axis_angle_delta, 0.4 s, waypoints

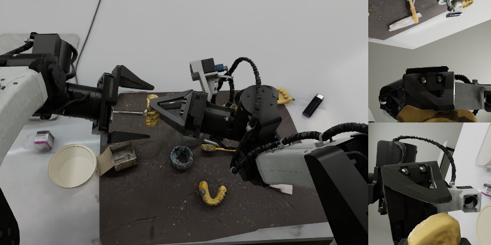R 319 51 199, 25 97 4, 30 -3 -95, 41. L 314 75 192, 9 -90 -42, 94 -7 34, 90. Camera -16 7 702, 51 -1 -86, -1 -100 0

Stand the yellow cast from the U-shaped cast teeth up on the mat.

right position: 0.0 0.0 0.0; rotation: 0.58 0.06 0.81 0.4; gripper: 3.5
left position: 0.1 -0.1 -0.1; rotation: 0.25 -0.93 0.28 0.5; gripper: 8.5
